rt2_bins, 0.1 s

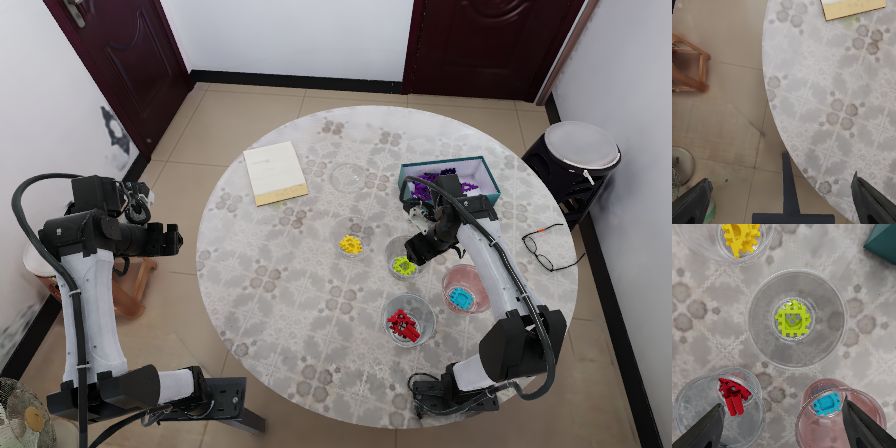R 304 -247 204, 23 15 -96, 53 -85 -1, 79. L 271 356 319, 47 -1 -88, 2 -100 3, 92. Camera -136 -34 980, 56 0 -83, -2 -100 -2

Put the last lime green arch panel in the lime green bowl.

0 128 128 128 128 128 128 33 128 128 128 128 128 128 0
